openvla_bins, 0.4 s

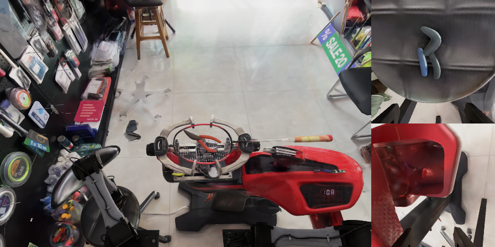R 631 488 969, 10 6 99, -6 100 -6, 46. L -372 463 1197, -21 58 79, 26 -75 61, 74. Camera 1902, -2 -55 -83

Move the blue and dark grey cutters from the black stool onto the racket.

138 143 138 135 136 129 128 125 144 143 136 116 123 202
